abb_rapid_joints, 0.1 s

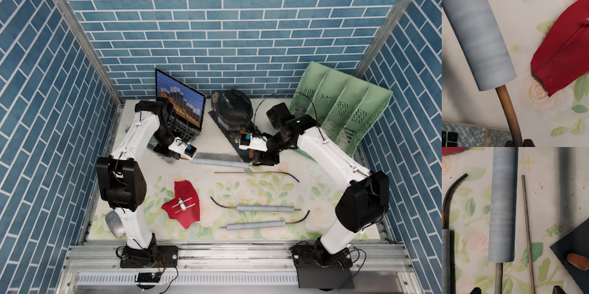R joints 25 100 89 -64 -27 -57, 311 -79 184, 3 51 -86, 100 -7 -1, 48. L joints -8 112 102 -85 14 111, 339 215 151, -13 -22 -97, -88 47 1, 5. Camera -90 36 935, 51 1 -86, 0 -100 -2
T_ROB_R: MoveAbsJ [25.4,99.9,89.0,-63.7,-26.5,-57.3], vmax, fine, tool0;
T_ROB_R: g_MoveTo 47.7;
T_ROB_L: MoveAbsJ [-7.9,112.2,101.7,-85.1,14.2,110.5], vmax, fine, tool0;
T_ROB_L: g_MoveTo 5.4;

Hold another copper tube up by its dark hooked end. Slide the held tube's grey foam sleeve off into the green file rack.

T_ROB_R: MoveAbsJ [29.3,99.7,81.7,-51.8,-23.9,-49.5], vmax, fine, tool0;
T_ROB_R: g_MoveTo 48.3;
T_ROB_L: g_MoveTo 0.0;
